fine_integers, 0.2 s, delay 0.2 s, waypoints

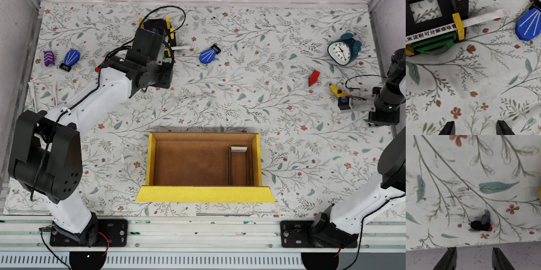R 317 -492 50, -7 -24 -97, 97 -22 -1, 37. L 437 124 90, 50 -18 -85, -23 -97 7, 36. Camera -6 11 867, 31 -1 -95, 1 -100 1
31696,-49176,5043,23289,18590,-3059,3697,43662,12382,8957,28817,-3138,8092,3576

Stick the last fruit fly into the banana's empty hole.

32173,-49888,2638,23234,18362,-2967,3648,43719,12441,8959,28831,-3086,8087,3575
